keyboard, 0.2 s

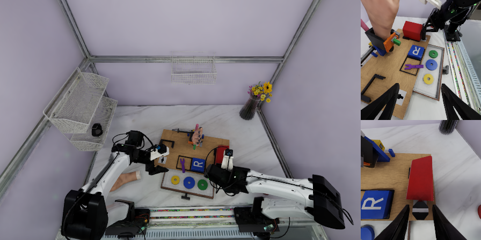R 231 774 329, 16 68 71, 98 -3 -20, 41. L -63 722 328, 82 57 6, 10 -4 -99, 80. Camera 883, 1 77 63, 100 -1 0

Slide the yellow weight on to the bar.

R> a3 r17 s15 q1 L> d3 f7 s6 q5 j1 x1
